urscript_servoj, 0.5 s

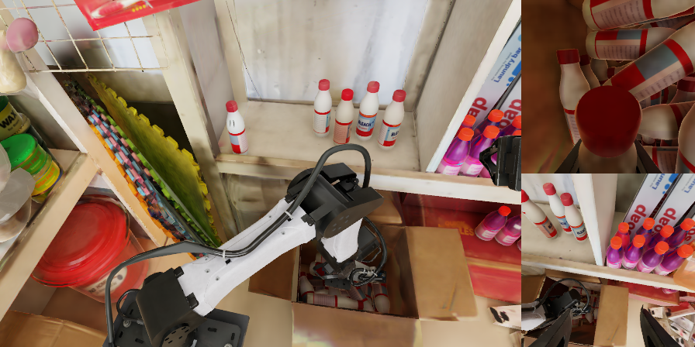R joints -7 54 44 -32 -13 -11, 295 -225 684, 74 14 -66, 18 -98 -1, 60. L joints -44 174 84 14 -7 48, 301 -35 164, 26 -8 -96, -97 2 -26, 40. Camera -75 20 1043, 61 22 -76, 23 -97 -10
servoj([-0.1178, 0.9472, 0.7620, -0.5604, -0.2243, -0.1909]) # right
rq_move(87) # right
servoj([-0.7739, 3.0423, 1.4643, 0.2385, -0.1164, 0.8371]) # left
rq_move(143) # left

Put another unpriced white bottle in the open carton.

rq_move(88) # right
servoj([-0.7785, 3.1134, 1.5085, 0.2419, -0.1050, 0.8600]) # left
rq_move(108) # left
